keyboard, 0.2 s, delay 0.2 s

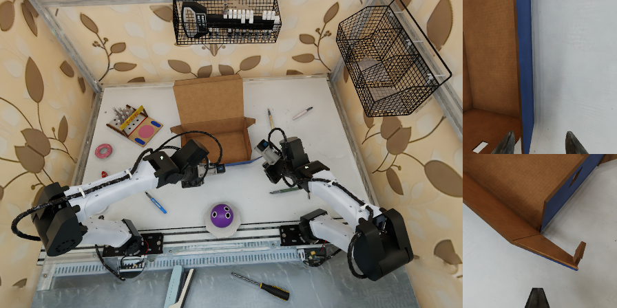R 119 810 388, -47 77 44, 68 0 73, 0. L -120 776 350, 21 89 39, 10 38 -92, 44. Camera 889, -1 88 48, 100 1 0

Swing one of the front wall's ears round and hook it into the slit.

L> f1 w1
